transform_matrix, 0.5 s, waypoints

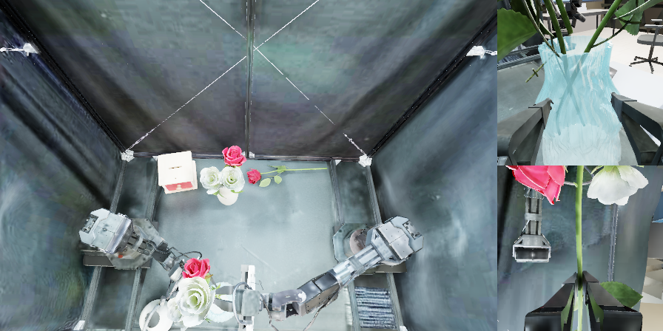R -184 83 428, 4 96 -26, -100 3 -6, 2. L -183 124 145, -59 -81 -2, -81 59 -1, 61. Camera -175 4 1149, 44 -1 -90, 2 -100 2
right matrix: 0.053 -0.998 0.043 -0.184 -0.264 0.028 0.964 0.083 -0.963 -0.063 -0.262 0.428; gripper: 0.002
left matrix: -0.016 -0.806 -0.591 -0.183 -0.009 0.591 -0.806 0.124 1.000 -0.008 -0.017 0.145; gripper: 0.061

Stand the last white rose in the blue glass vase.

right matrix: -0.075 -0.997 0.015 -0.185 -0.200 0.030 0.979 0.080 -0.977 0.071 -0.202 0.287; gripper: 0.000
left matrix: -0.016 -0.806 -0.591 -0.183 -0.007 0.591 -0.806 0.124 1.000 -0.008 -0.015 0.145
